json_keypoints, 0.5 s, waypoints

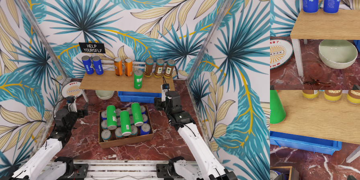R 343 -230 268, 84 11 -54, 13 -99 1, 73. L 341 279 203, 97 -4 -25, -4 -100 1, 87. Camera -98 -59 896, 63 -2 -78, 0 -100 2
{"right": {"points": [242.1, -242.2, 332.6, 336.6, -183.5, 267.9, 348.5, -275.7, 268.5]}, "left": {"points": [225.1, 284.7, 232.8, 339.0, 225.8, 204.0, 343.6, 333.0, 202.7]}}

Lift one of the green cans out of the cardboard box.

{"right": {"points": [200.2, -104.8, 386.3, 257.6, -48.4, 286.0, 273.7, -139.5, 286.7]}, "left": {"points": [194.4, 252.5, 296.0, 292.7, 165.6, 292.7, 324.8, 267.0, 292.2]}}
